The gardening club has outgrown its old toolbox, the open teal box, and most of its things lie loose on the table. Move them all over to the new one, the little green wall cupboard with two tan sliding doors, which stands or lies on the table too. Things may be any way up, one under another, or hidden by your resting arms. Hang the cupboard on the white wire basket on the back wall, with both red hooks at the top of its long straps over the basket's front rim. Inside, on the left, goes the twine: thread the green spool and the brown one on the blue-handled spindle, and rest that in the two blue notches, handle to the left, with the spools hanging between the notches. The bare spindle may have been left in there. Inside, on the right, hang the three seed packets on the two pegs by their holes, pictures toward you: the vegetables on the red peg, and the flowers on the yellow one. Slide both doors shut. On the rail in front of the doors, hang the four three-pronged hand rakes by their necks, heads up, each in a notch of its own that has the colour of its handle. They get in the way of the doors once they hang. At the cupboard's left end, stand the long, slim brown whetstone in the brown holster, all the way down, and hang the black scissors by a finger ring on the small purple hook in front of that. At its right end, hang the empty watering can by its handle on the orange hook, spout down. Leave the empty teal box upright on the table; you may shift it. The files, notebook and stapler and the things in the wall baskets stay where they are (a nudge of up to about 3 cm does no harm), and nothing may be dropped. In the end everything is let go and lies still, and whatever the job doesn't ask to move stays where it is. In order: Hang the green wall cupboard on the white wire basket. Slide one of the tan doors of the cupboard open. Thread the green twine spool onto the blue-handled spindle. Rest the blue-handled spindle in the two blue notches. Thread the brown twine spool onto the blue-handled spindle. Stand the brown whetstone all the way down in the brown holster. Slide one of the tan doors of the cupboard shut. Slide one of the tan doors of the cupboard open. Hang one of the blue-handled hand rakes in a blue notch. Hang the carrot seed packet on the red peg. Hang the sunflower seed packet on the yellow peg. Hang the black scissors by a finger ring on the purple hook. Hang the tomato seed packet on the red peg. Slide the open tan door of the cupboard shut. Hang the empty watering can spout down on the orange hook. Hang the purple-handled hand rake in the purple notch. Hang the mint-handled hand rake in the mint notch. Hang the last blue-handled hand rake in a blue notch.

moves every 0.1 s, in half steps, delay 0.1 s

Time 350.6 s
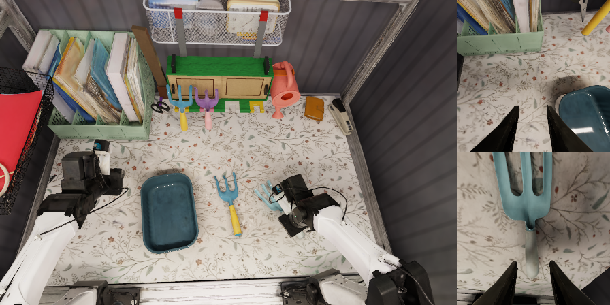C562 R562714304511599512583484553046 L422689334504577564600500494044

R505536487489496495500
R505536487487496495500
R508536486487498495500
R508536486487498495500
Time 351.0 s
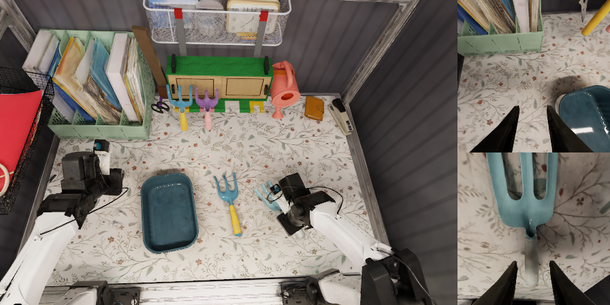C562 R562718305512599510583485554046 L422689334504577564600500494044

R508526486491498496500
R508520486493498497500
R508516486493498497500
R507516483493498497500
